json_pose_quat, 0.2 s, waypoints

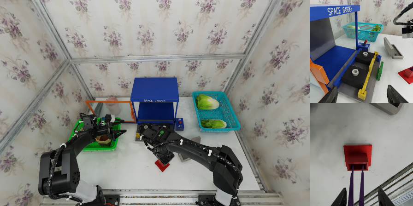R 185 -26 118, -3 -3 -100, -74 -67 4, 43. L 352 205 186, 32 -93 -17, -94 -33 1, 70. Camera -60 -4 860, 66 2 -75, 0 -100 -3
{"right": {"position": [0.185, -0.026, 0.118], "rotation": [0.018, 0.915, -0.403, -0.006], "gripper": 0.043}, "left": {"position": [0.352, 0.205, 0.186], "rotation": [0.378, 0.625, -0.439, 0.524], "gripper": 0.070}}

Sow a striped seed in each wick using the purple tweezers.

{"right": {"position": [0.188, -0.020, 0.104], "rotation": [-0.002, 0.915, -0.403, -0.006], "gripper": 0.044}, "left": {"gripper": 0.071}}
